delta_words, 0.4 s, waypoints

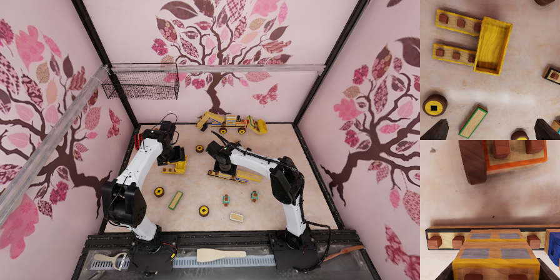R 81 810 450, 7 97 24, 97 -1 -24, 63. L -174 709 447, 10 97 20, 98 -13 16, 79. Camera 887, 0 77 63, 100 0 0

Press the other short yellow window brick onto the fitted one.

R left 2 up 6 away 3 tipaway 1 tipleft 1 close 14 L right 0 tipaway 0 open 1
